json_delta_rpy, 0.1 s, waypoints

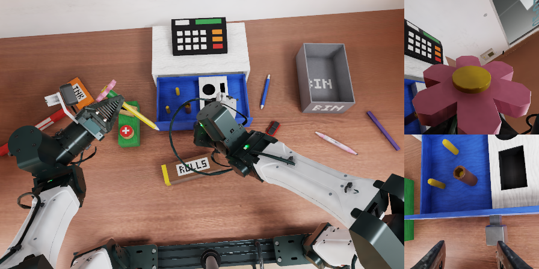R 323 10 115, 56 33 -76, -5 -90 -43, 40. L 344 200 258, 71 -70 -1, -41 -43 80, 18. Camera 72 30 786, 32 -2 -95, -7 -100 0

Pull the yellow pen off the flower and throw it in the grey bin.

{"right": {"position": {"x": 8.0, "y": -13.6, "z": 41.3}, "rotation": {"roll": 23.4, "pitch": 5.0, "yaw": 3.0}, "grip": 0.36}, "left": {"position": {"x": -9.9, "y": -89.3, "z": -12.5}, "rotation": {"roll": -19.8, "pitch": 18.9, "yaw": -22.1}, "grip": 0.00}}
